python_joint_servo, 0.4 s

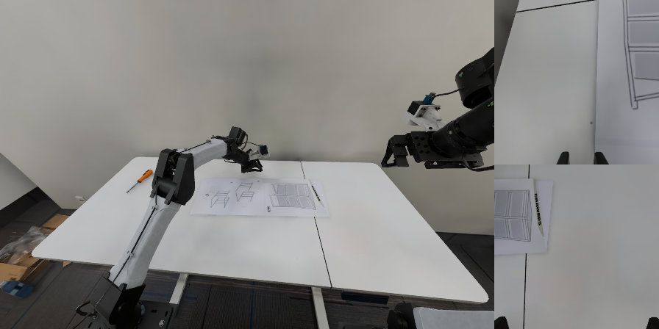R joints -12 77 99 -83 -5 -11, 282 -356 311, 48 -1 -88, -1 -100 1, 95. L joints -21 150 134 -39 34 59, 549 0 72, 25 -69 -68, -96 -9 -26, 18. Camera -65 -14 567, 79 10 -61, 9 -100 -4
right.servo_j([-0.216, 1.350, 1.719, -1.444, -0.092, -0.192])
right.gripper.move(0.095)
left.servo_j([-0.361, 2.620, 2.347, -0.687, 0.596, 1.031])
left.gripper.move(0.018)

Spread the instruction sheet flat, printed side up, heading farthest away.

left.servo_j([-0.369, 2.677, 2.432, -0.748, 0.636, 1.062])
left.gripper.move(0.017)
